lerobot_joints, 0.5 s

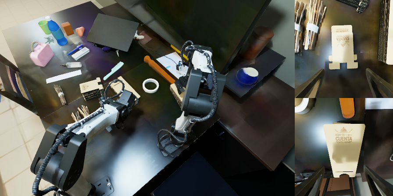R joints -46 85 66 -70 1 -40, 174 -410 111, -1 -2 -100, -9 -100 2, 94. L joints -55 101 64 -41 -25 -67, 255 -13 51, 45 10 -89, 24 -97 1, 94. Camera -111 23 767, 45 -29 -85, -53 -85 1
{"right_j1.pos": -45.5, "right_j2.pos": 85.3, "right_j3.pos": 65.5, "right_j4.pos": -70.0, "right_j5.pos": 0.8, "right_j6.pos": -40.2, "right_grip.pos": 100, "left_j1.pos": -55.4, "left_j2.pos": 101.3, "left_j3.pos": 63.6, "left_j4.pos": -41.3, "left_j5.pos": -25.4, "left_j6.pos": -67.0, "left_grip.pos": 100}

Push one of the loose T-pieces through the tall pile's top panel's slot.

{"right_j1.pos": -46.2, "right_j2.pos": 85.9, "right_j3.pos": 65.4, "right_j4.pos": -70.1, "right_j5.pos": -0.1, "right_j6.pos": -41.3, "right_grip.pos": 100, "left_j1.pos": -55.6, "left_j2.pos": 102.4, "left_j3.pos": 64.0, "left_j4.pos": -41.9, "left_j5.pos": -27.6, "left_j6.pos": -67.5, "left_grip.pos": 100}
